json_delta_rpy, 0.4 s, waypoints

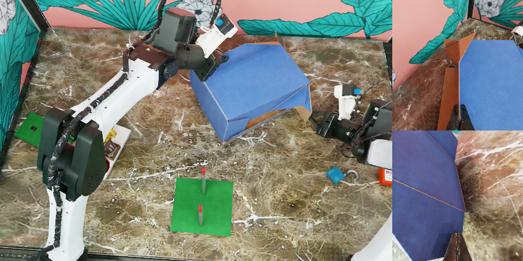R 438 -267 43, 62 63 -46, 25 -72 -65, 0. L 514 -18 184, 44 -70 -56, -85 -53 -1, 2. Camera -3 3 873, 41 5 -91, 6 -100 -2

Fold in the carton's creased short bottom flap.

{"right": {"position": {"x": 14.0, "y": 48.8, "z": 8.2}, "rotation": {"roll": 2.6, "pitch": -1.8, "yaw": -7.7}}, "left": {"position": {"x": -9.1, "y": -7.1, "z": -0.7}, "rotation": {"roll": -0.5, "pitch": 1.4, "yaw": -1.9}, "grip": 0.00}}
